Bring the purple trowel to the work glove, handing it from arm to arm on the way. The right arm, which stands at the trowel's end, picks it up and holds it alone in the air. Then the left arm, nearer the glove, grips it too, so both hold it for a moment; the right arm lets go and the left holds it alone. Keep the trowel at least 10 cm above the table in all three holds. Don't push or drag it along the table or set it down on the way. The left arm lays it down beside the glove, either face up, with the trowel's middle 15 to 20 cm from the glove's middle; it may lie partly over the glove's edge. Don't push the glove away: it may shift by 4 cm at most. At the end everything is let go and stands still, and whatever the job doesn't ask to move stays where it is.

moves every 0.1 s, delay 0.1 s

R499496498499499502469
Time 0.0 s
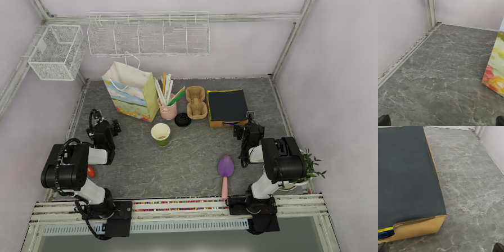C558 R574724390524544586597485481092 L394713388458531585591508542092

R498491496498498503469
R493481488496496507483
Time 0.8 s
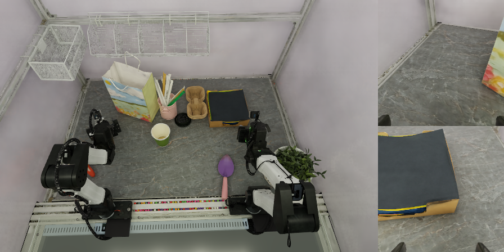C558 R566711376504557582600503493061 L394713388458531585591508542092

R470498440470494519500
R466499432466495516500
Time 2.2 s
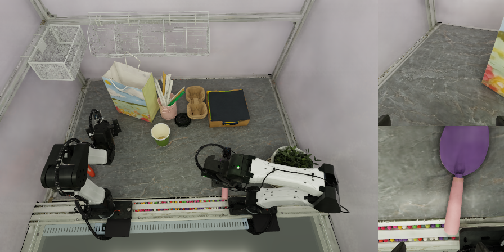C558 R533712313499598520600503491061 L394713388458531585591508542092

R510496502503508496500
R511496503503505496500
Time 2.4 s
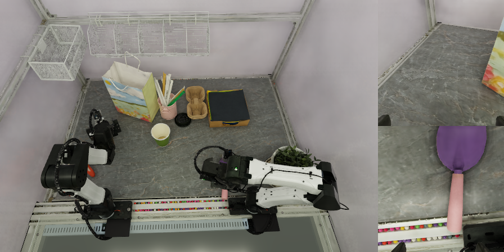C558 R532712313500598521599504486061 L394713388458531585591508542092

R511496503503503495500
R511496503503502495500
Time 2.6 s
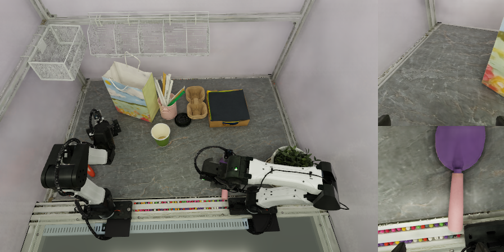C558 R532712313500598521599504484061 L394713388458531585591508542092

R511496503503501495500
R509496503502501495500
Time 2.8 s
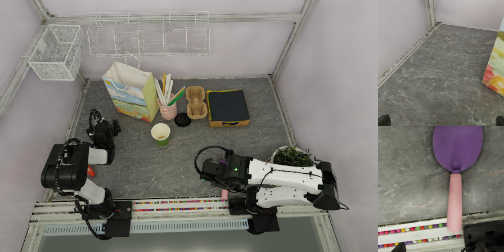C558 R534712313502598522599502483061 L394713388458531585591508542092

R506496502502500497500
R503497501
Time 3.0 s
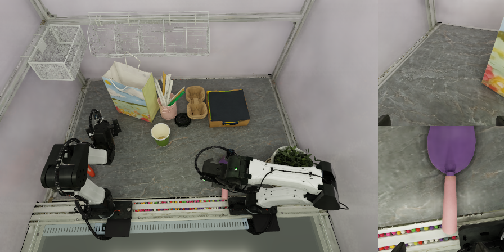C558 R535712314504597523599500483061 L394713388458531585591508542092

R501498501
hold
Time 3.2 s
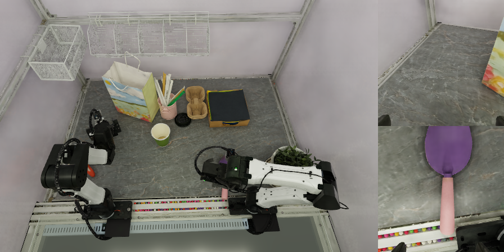C558 R535711314505597523599499483061 L394713388458531585591508542092

hold
hold
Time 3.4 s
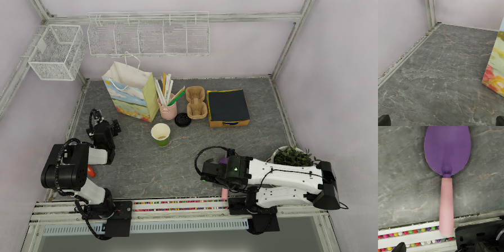C558 R535711314505597523599499483061 L394713388458531585591508542092

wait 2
R503509504500500500495
R506519509500500500495
R510540514
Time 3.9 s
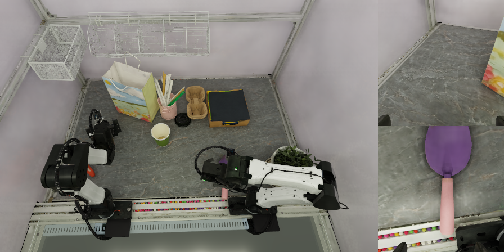C558 R535712315504597524598500482057 L394713388458531585591508542092

R513558515499497499500
R507564512500496500500
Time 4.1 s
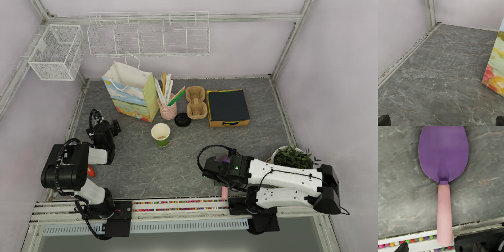C558 R540720317507597523598497480057 L394713388458531585591508542092

R498562509500495503500
R490546507501495505500
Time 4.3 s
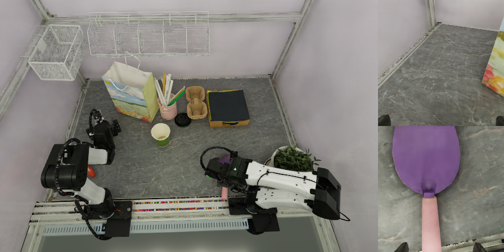C558 R542730318509597522598495481057 L394713388458531585591508542092

R489535505501496505500
R489520504501497505500
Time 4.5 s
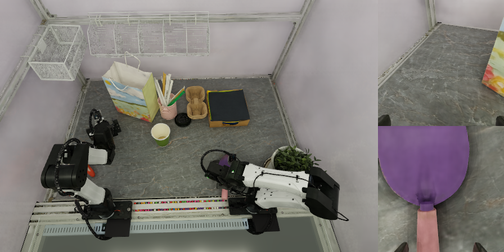C558 R541735318508597523598496483057 L394713388458531585591508542092

R493513502500498503500
R497509500
